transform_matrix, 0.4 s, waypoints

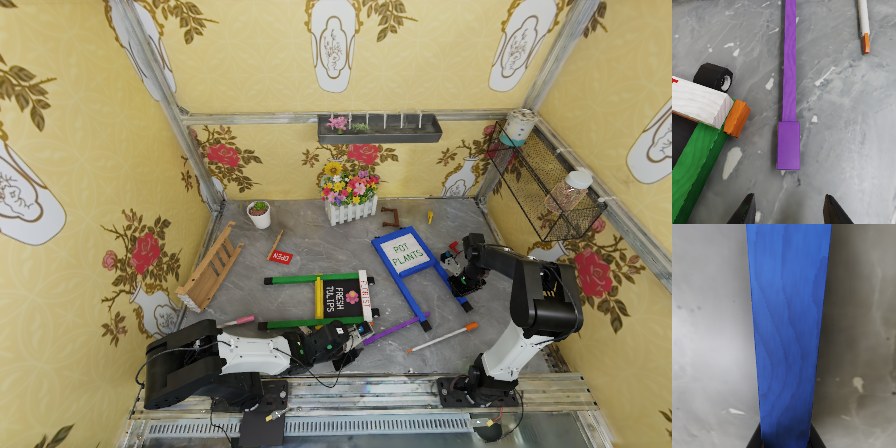R 292 -339 18, 4 2 -100, 38 -93 0, 20. L 122 15 50, 32 -64 -69, -92 -38 -7, 40. Camera -140 64 889, 65 0 -76, -1 -100 -1
right matrix: 0.924 0.379 0.044 0.292 0.378 -0.925 0.018 -0.339 0.048 0.000 -0.999 0.018; gripper: 0.020
left matrix: 0.219 -0.921 0.322 0.122 -0.663 -0.383 -0.644 0.015 0.716 -0.073 -0.694 0.050; gripper: 0.040

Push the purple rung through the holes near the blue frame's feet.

right matrix: 0.924 0.379 0.044 0.292 0.378 -0.926 0.018 -0.339 0.047 0.000 -0.999 0.018; gripper: 0.000
left matrix: 0.289 -0.928 0.236 0.139 -0.794 -0.370 -0.482 -0.020 0.534 -0.048 -0.844 0.011; gripper: 0.041
